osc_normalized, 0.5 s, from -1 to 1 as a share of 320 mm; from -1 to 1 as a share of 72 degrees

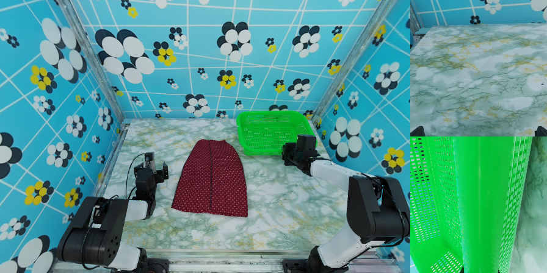R 469 -305 85, 76 3 -65, -65 0 -76, 16. L 387 312 86, 93 13 -34, 11 -99 -8, 92. Camera -46 66 797, 64 1 -76, 0 -100 -1

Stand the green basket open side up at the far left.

[-0.010, 0.001, 0.122, 0.001, -0.008, 0.001, 1.00, -0.030, 0.000, 0.018, -0.096, 0.011, 0.042, -1.00]
